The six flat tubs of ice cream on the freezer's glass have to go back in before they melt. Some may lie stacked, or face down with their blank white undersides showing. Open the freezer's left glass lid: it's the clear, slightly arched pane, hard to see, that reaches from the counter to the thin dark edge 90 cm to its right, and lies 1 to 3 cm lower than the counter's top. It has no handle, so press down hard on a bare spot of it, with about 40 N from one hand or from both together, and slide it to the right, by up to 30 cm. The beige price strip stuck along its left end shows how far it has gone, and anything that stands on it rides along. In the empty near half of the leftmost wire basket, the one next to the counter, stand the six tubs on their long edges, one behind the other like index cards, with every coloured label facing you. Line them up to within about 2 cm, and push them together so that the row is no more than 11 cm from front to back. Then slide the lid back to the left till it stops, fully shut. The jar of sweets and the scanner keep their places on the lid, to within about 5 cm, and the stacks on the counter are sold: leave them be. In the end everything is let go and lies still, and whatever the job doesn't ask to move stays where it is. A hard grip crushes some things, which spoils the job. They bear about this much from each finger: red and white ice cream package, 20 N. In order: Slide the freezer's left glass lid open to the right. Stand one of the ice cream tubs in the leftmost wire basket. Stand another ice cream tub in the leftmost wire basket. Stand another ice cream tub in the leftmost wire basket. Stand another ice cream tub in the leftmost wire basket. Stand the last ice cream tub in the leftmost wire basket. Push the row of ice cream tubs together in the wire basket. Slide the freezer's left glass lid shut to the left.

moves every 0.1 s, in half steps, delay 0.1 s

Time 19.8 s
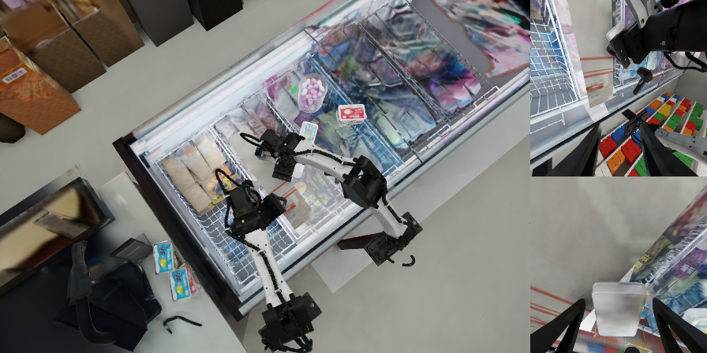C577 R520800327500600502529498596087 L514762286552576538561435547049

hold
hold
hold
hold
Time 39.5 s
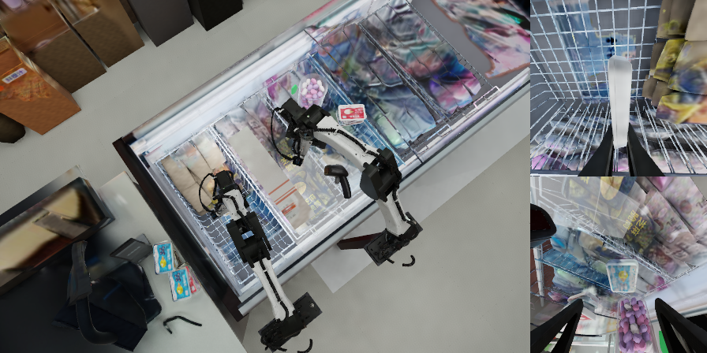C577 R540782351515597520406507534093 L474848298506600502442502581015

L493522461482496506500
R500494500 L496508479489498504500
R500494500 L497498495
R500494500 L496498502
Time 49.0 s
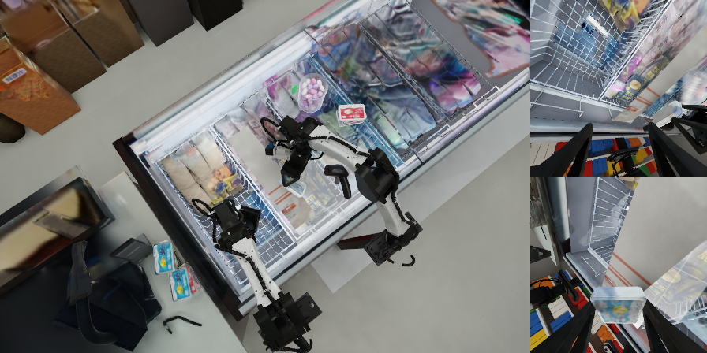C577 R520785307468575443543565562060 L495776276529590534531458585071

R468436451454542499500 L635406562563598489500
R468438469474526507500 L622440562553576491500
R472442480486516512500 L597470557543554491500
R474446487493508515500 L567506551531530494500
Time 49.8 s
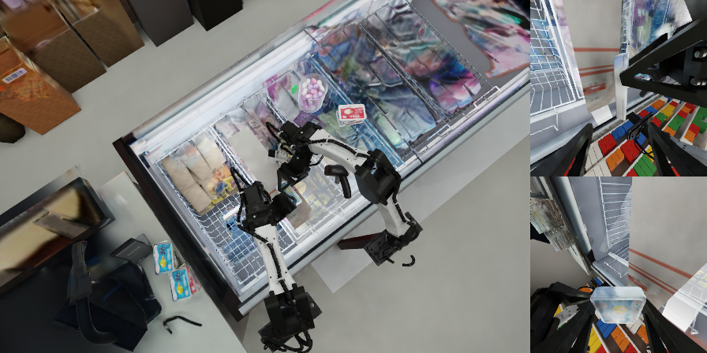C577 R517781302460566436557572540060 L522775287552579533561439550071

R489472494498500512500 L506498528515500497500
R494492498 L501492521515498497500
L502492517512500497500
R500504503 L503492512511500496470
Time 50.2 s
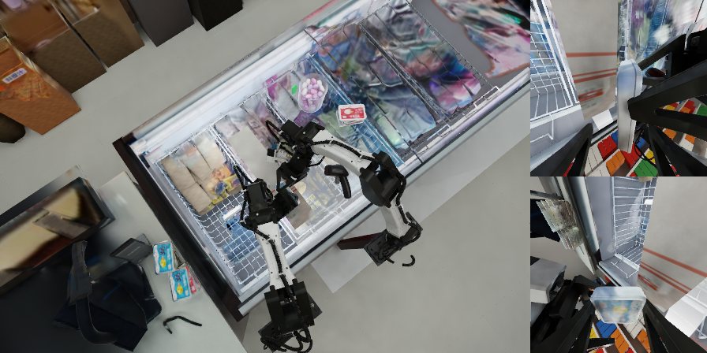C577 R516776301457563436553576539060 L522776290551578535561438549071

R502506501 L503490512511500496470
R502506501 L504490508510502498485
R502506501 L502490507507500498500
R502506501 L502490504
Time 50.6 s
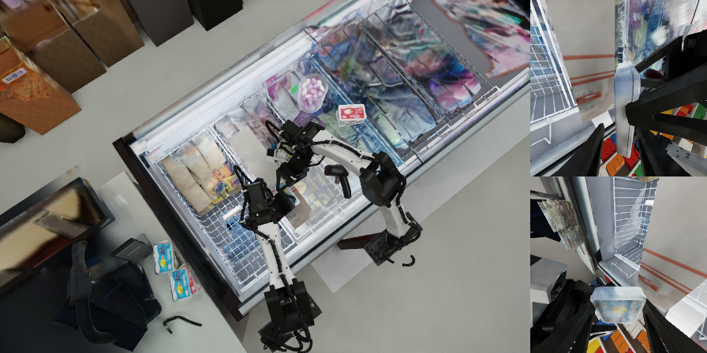C577 R516776301457563436553576539060 L522776291552577537560436547042

R502506501 L500492503
R502504501 L500492500
R502504501 L500492500
R502504501 L498492499
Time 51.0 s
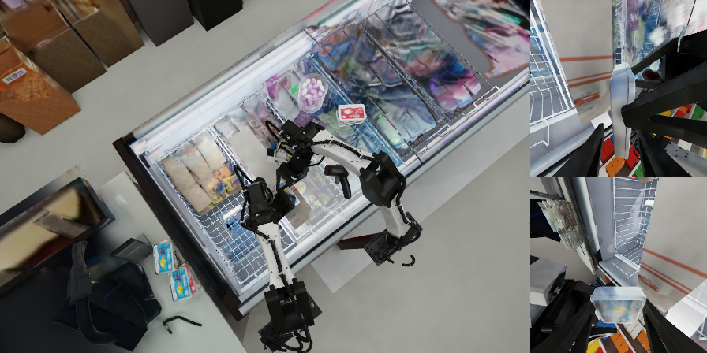C577 R516776301457563436553576539060 L523776291553576538560435547042

R502504501 L498494499
R502504501 L498494499
R500504500 L498494499
R501504498 L498494499
R500504500 L498496499
R502504501
R502504501
R502504501
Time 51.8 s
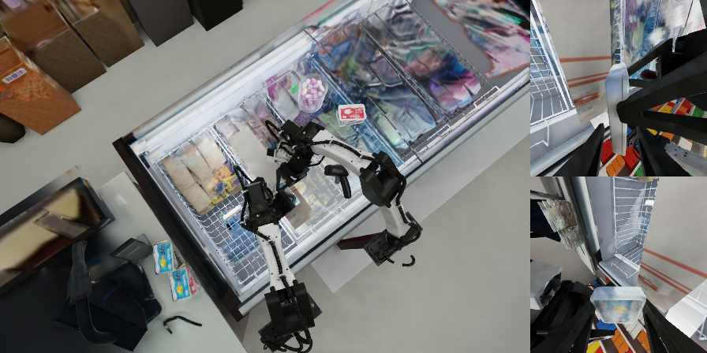C577 R516776301457563436552576539060 L523775291552576539560435546042

hold
hold
hold
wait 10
L500500500500502500477
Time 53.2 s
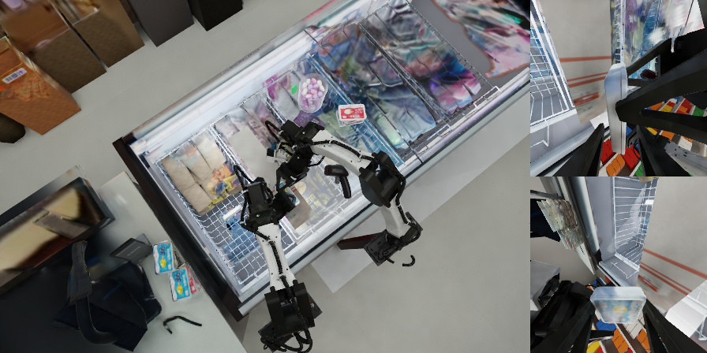C577 R516777301457563436553576539060 L523775291552576539560435546042

L500500500500500500477
L501500498500502500488
hold
L500500500500502500493
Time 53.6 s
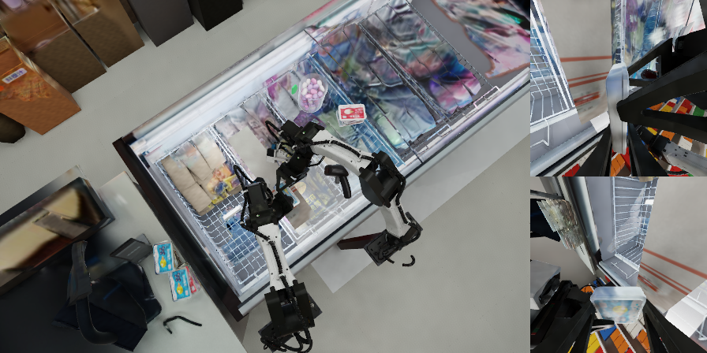C577 R516777301457563436553576539060 L522775291552576539560435547018

L500498500500500500493
hold
L500498503
R500500500501500498535
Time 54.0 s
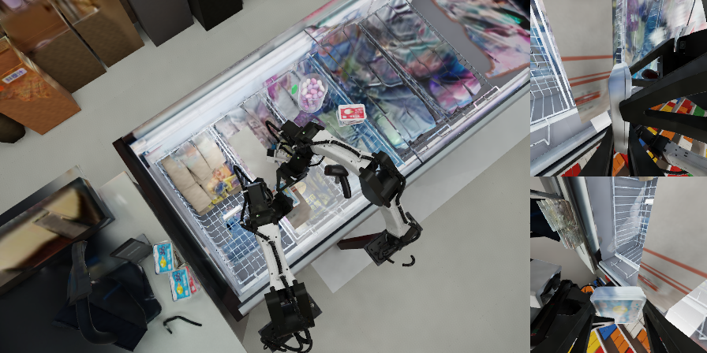C577 R516777301457563435553576539060 L522776291552576538560435547015

R500500500501500498535 L500498503503502500507
R509486515501500498519
R519474528
R540460552499512494500 L488500496502510504500
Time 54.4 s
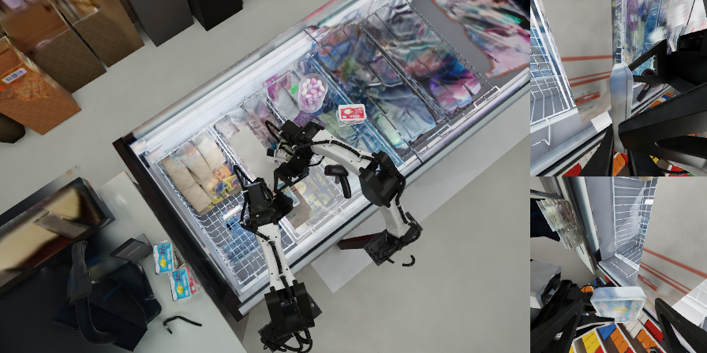C577 R516776302457564436552575540093 L522776291552576538561435546015

R567454574496526486500 L473502489502520510500
R591466588493552471500 L448504476504542521500
R601470591491570460500 L422510466502558530500
R605470587491584454500 L402524450500576541500
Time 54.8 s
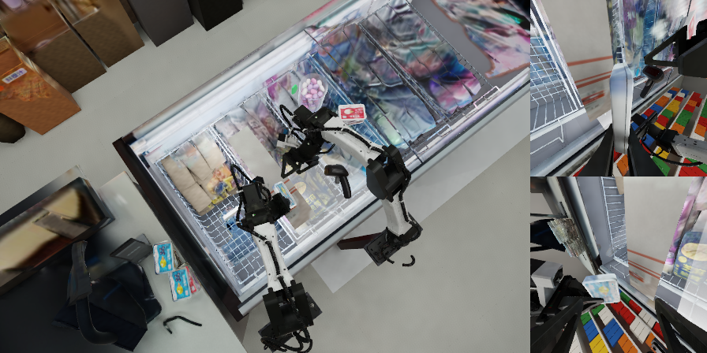C577 R527774316451566443567570525093 L516773290552578536571438532015

R600468590495590452500 L394536431497590549500
R595474599495594452500 L391550418493598553500
R594482603496596451500 L390558417492604555500
R598490604494598449500 L392584424490604554500
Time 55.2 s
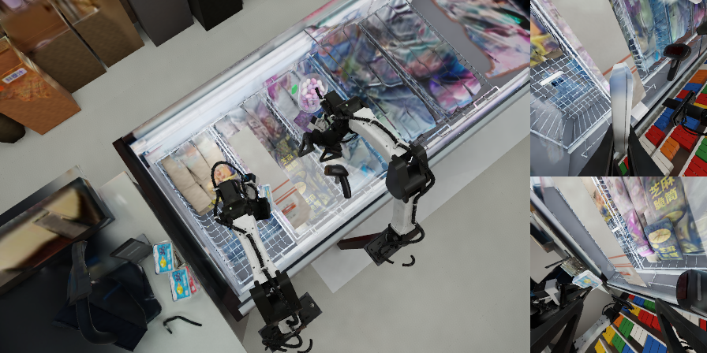C577 R542771331447576463585552487093 L499777284542588521591458496015

R602490602496600448500 L392606434489606555500
R604488604496600448500 L395632449490602554500
R605482609500602449500 L396648463493598553500
R605474615503602448500 L399664473496588550500
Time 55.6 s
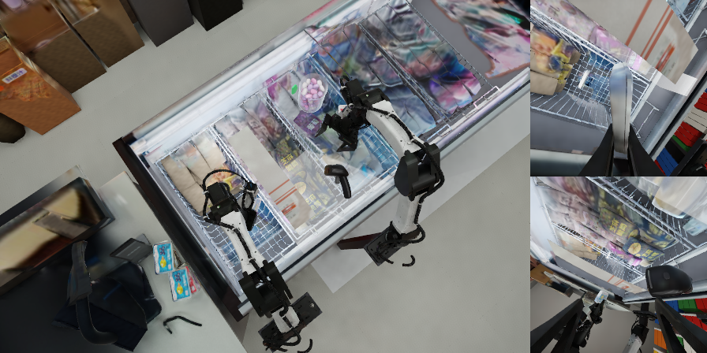C577 R558772345456588481579528445093 L485791277525597505586481452015

R608482612500602446500 L401672480495580547500
R613494606493604445500 L408674493494564539500
R619510595485606445500 L416674502494552533500
R618516577481600447500 L431674509491534524500
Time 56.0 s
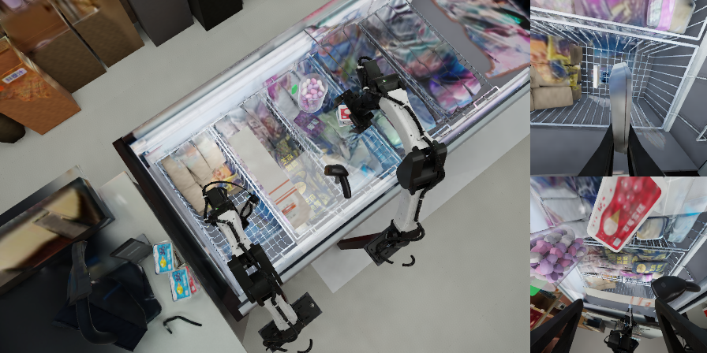C577 R571769365471596500549515414093 L474816276510600499566493425015

R614510566483594448500 L444674512490520515500
R596504541485576458500 L449656518491510511500
R579502520486560463500 L454638519493504509500
R557502492486540473500 L463602508493502509500
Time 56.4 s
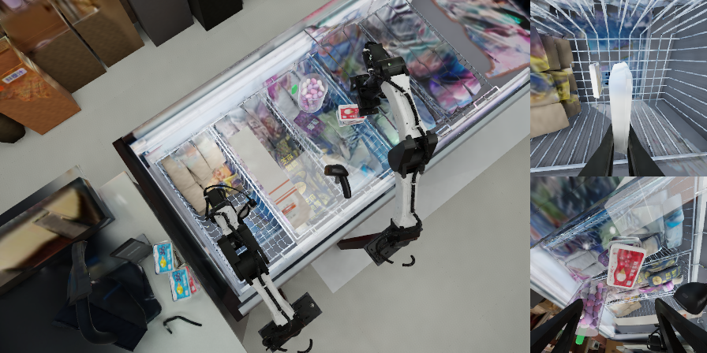C577 R582770378489599504516506402093 L469841280508600496559492420015

R542500483488526480500 L473580499491500508500
R535502466484518485500 L480552487489500507500
R531500471487512487500 L484536482489498507500
R527500476489510488500 L489528476489498507500
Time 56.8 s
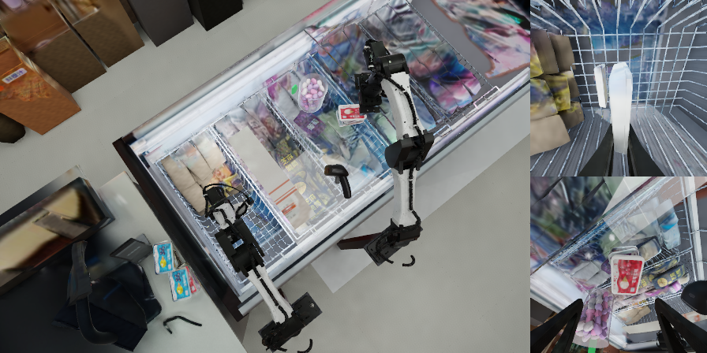C577 R585771379494600504508505400093 L466848283507600497559494419015

R524500476489508491500 L490526474488498506500
R519498477489506494500 L490526474488498506500
R513498474489502494500 L491526473488498506500
R508498473488500496500 L494524475489498504500
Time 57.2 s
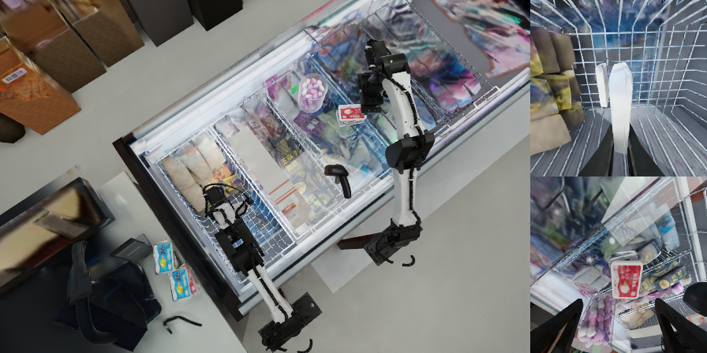C577 R587771379497600505505505400093 L466849282505600496559494419015

R504500473488498498500 L495518481490498502500
R501498473488498498500 L498508490
R501500473488498498500
R501500473488498498500 L501496498
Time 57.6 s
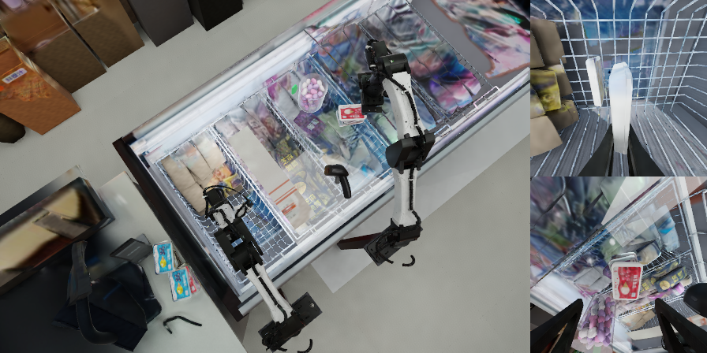C577 R587771380497600505505505400093 L465851280503600493559492420015

R501500473488498498500 L504496498
R503500474488498498500 L504496498
R503500474488498498500 L505496497
R503500474488498498500 L505498497
R503500474488498498500 L504498498
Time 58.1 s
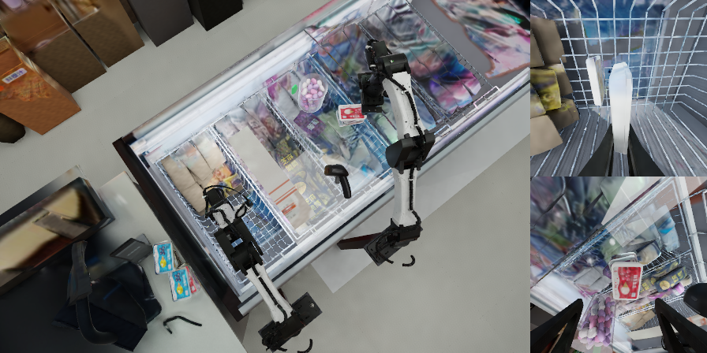C577 R587771380497600505505505400093 L465851280503600492559492420015

R503500474488500498500
R504500473488500498500
R504500473488500498500
R504500473488500498500
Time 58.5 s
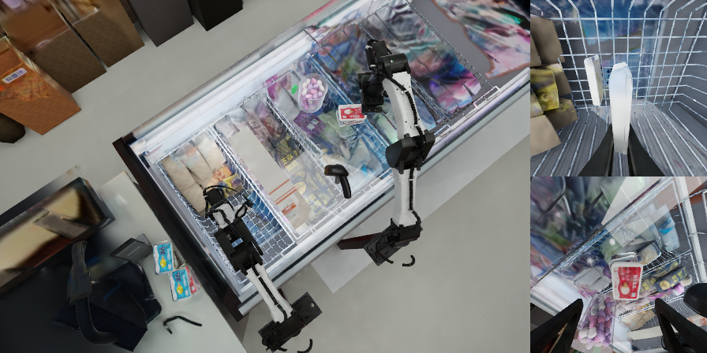C577 R587771380497600505505505400093 L465851280504600492559491420015

R503500474488500498500
R503500474488500498500
R504500473488500498500
R504500473488500498500
R504500473488500498500
R504498475488500498500
R504496475490500500500
R504496475490500500500
R503514471488500498493 L500516503
R503532467487498497493 L500532503
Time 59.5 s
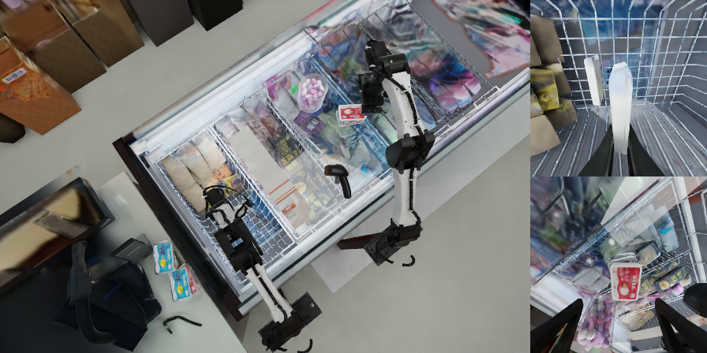C577 R588772378498600502505503400091 L465851280504600492559491420015

R503550471488498498500 L501558506
R498548493500498500500 L503576502
R494534521513498503500 L504572501503500500500
R488522547526498506500 L502562504
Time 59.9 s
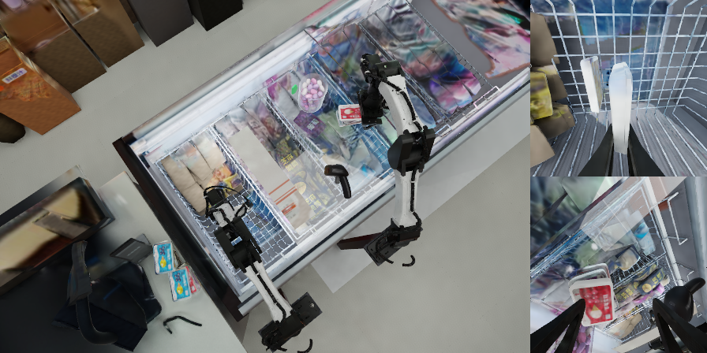C577 R591782365503598481504480402087 L466859279505599490560489420015

R483514566535498508500 L496550512507500503500
R481512575539498508500 L492546519509500505500
R481514575538498507500 L495542516507500503500
R481518575537498509500 L495536516507500503500
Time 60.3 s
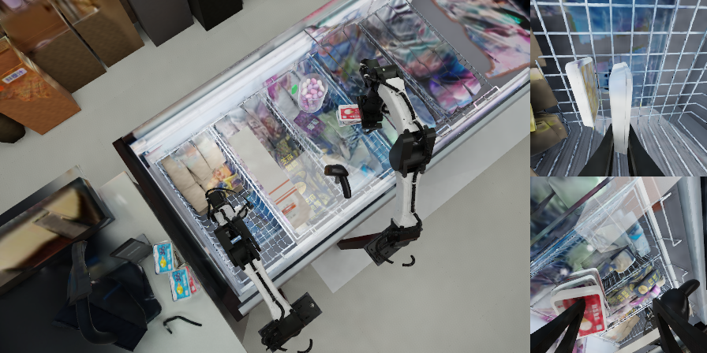C577 R591783364503598481504481402087 L465864279504599491560490420015

R481524575535498508500 L493530518509500505500
R481528575535498508500 L492528519511500506500
R481526575533498506500 L490526522511500506500
R481526575533498506500 L490528522511500506500
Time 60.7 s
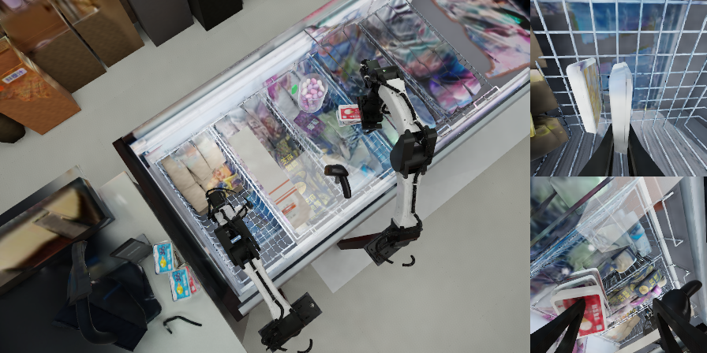C577 R591783364503598482504482402087 L464866281503600493560493420015

R481526575532498508500 L490526522511500506500
R481526575532498508500 L493524518509500505500
R481526575532498508500 L497520513507500503500
R481526575532498508500 L498518512507500503500
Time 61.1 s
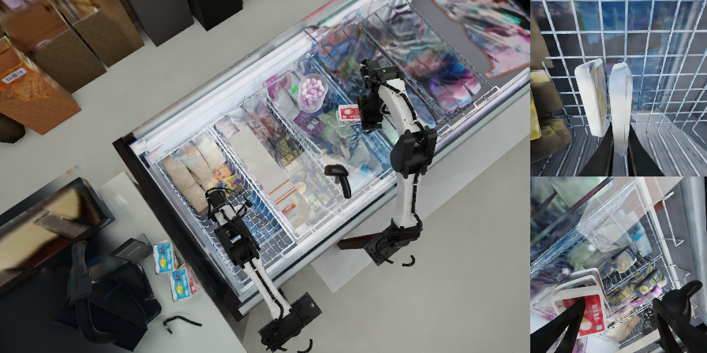C577 R591783364502598482504482402087 L463867282501600495560496420015

R481526575532500508500 L498518509506500502500
R481526575531498507500 L499518507
R481526575531498507500 L501518506
R481524575531498507500 L501516506
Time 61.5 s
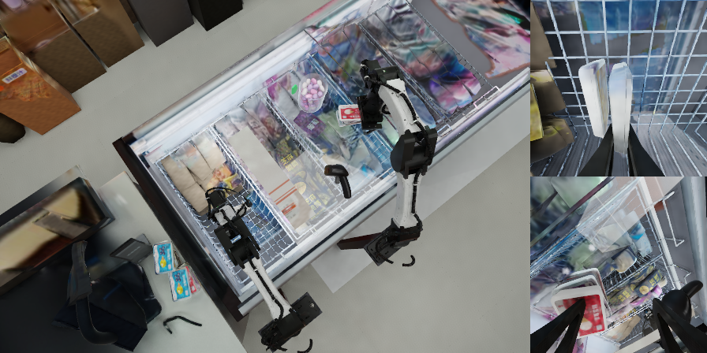C577 R591783364502598482504482402087 L463868283501600497560497420015

R481524575531498507500 L501510506
R481524575531498507500 L499502507
R481524575531498507500 L498498509
R481524575531498507500 L499496507
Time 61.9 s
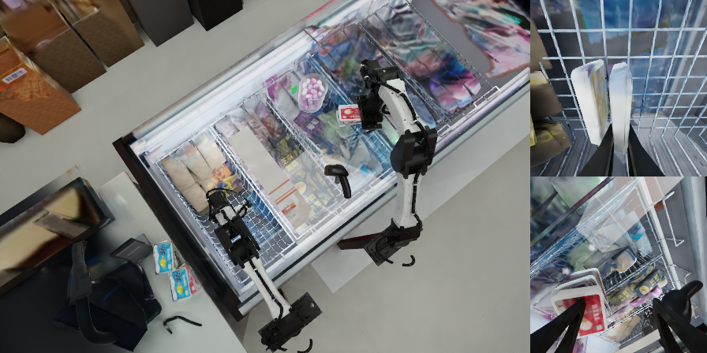C577 R591783364502598482504482402087 L463870283500600498560498420015

R481524575531498507500 L502498504
R481524575531498507500 L504498501
R481524575531500507500
R481524575531498507500
R481524575531498507500
R481522575533498506500
R481520575535498508500
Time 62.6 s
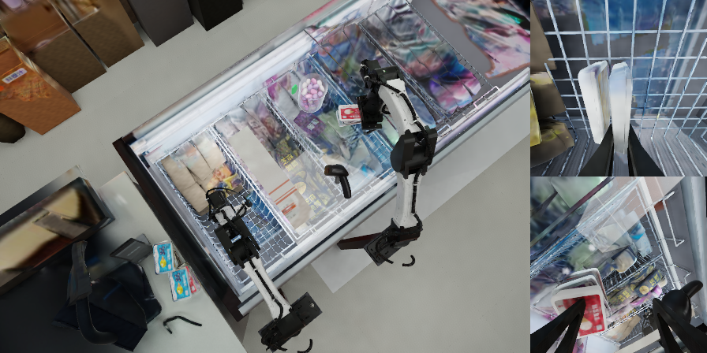C577 R591783364502598482504482402087 L463870284500600498560499420015

R481516575539498508500
R481512575542498508500
R482508577542498508500
R482504577542498508500
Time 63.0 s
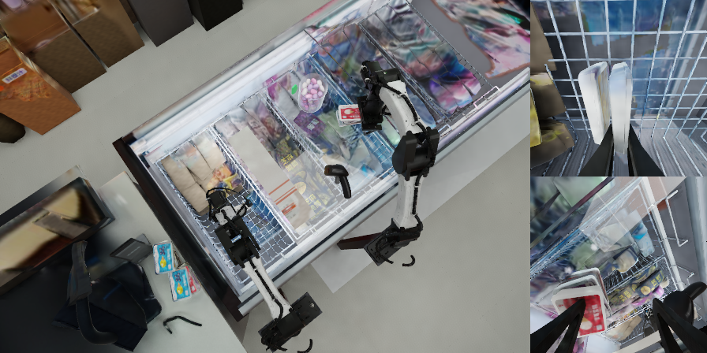C577 R591784364502599486504486401087 L463870284500600498560499420015

R482498577542498508500
R482496577544498509500
R482490577544498509500
R482486577545498508500
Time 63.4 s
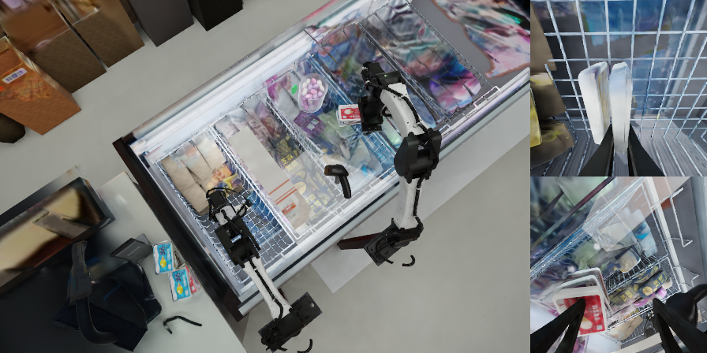C577 R591784364501599490504489401087 L463870284500600498560499420015

R482482577545498508500
R482478577547498509500
R482474577547498509500
R480470579547498509500
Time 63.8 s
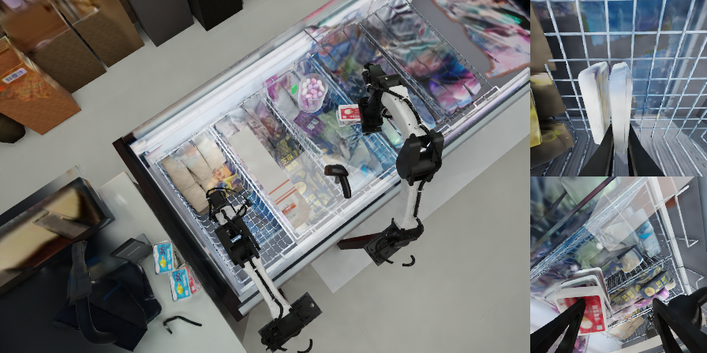C577 R591784364500600493505493400087 L463870284500600498560499420015

R480468579547498509500
R482470577547498509500
R480472576543498507500
R482474577541498507500
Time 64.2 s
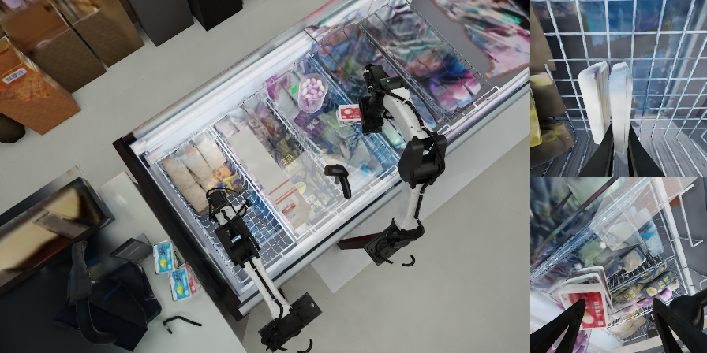C577 R591783364499600497505497400087 L463870284500600498560499420015

R482476577541498507500
R483476576539498506500
R483476576538498507500
R484476572536498506500
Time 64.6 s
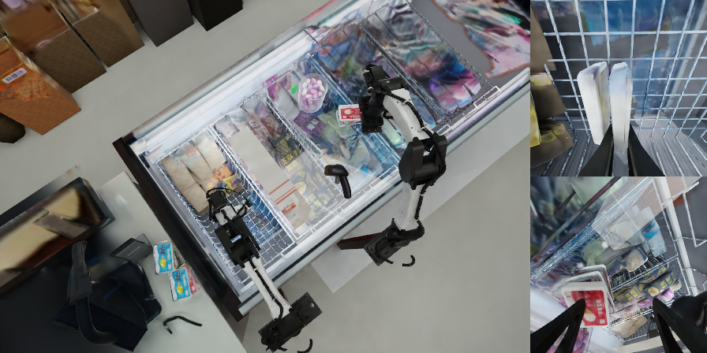C577 R590783365498600501505501400087 L463870284500600498560498420015

R486480566532500505500
R489486558527500504500
R492490548522500502500
R494494539517500501500
